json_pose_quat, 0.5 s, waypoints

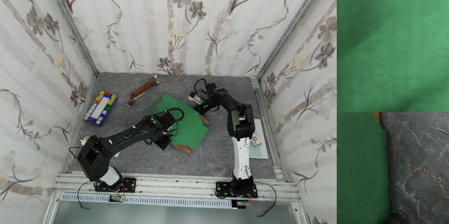R 426 -98 14, -10 65 -76, 66 -53 -54, 0. L 212 93 94, 13 -7 -99, -61 -79 -3, 81. Camera -122 33 974, 50 2 -86, 4 -100 0
{"right": {"position": [0.426, -0.098, 0.014], "rotation": [0.341, -0.870, -0.348, -0.077], "gripper": 0.000}, "left": {"position": [0.212, 0.093, 0.094], "rotation": [0.011, 0.943, -0.324, 0.071], "gripper": 0.081}}

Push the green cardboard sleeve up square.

{"right": {"position": [0.412, -0.113, 0.014], "rotation": [0.342, -0.912, -0.206, -0.098]}, "left": {"position": [0.266, 0.124, 0.101], "rotation": [0.046, 0.874, -0.477, 0.085], "gripper": 0.080}}
